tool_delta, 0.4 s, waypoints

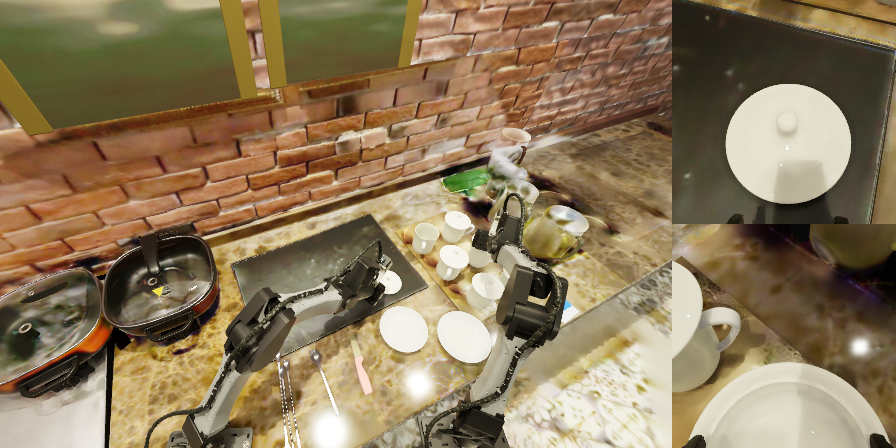R 544 772 666, 28 63 72, 93 0 -36, 73. L 147 821 513, 53 65 54, 69 3 -72, 41. Camera 900, 1 72 69, 100 -1 0

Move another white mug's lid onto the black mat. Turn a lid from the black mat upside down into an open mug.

R497499502500499500490 L500500500500500500501
